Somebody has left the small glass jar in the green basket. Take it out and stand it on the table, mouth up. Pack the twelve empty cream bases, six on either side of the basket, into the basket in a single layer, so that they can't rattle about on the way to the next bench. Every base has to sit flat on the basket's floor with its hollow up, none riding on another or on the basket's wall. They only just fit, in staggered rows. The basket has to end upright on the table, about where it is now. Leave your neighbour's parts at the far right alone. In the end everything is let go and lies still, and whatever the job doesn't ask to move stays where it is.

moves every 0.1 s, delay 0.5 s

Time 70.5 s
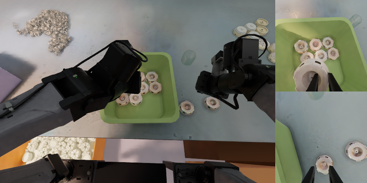C565 R564622307504593536590512458027 L503606310535571561593479471020

R504512497492506501500 L514545502495504509490
R503503498496503500500 L514533502497504506490
R503497498498502499500 L512521501499503503490
R503496498 L512515501500503502490
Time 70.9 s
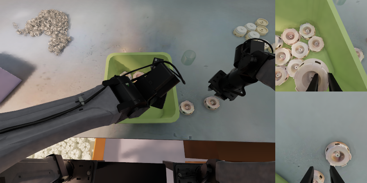C565 R577633309507598516567507426029 L517625304530583548591490460020

R503496498 L512505501501503500490
R503496498 L512498502502503498490
R503497498 L511493502503503497490
R502498498 L510494502503503497490
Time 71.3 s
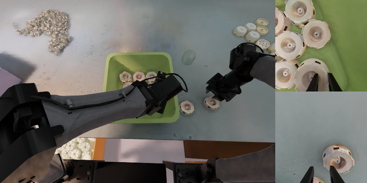C565 R577637309506599511565505424029 L517643303519590540592498460020

R501499498 L510494502503503498490
L510494502503503498490
L510494502503503497490
L508495502503502498490
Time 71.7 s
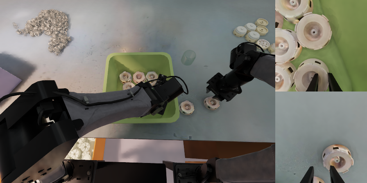C565 R578636309506599511564504423029 L517646303517591538592500460020

L505496502
L503497502
L501497502
L500497502
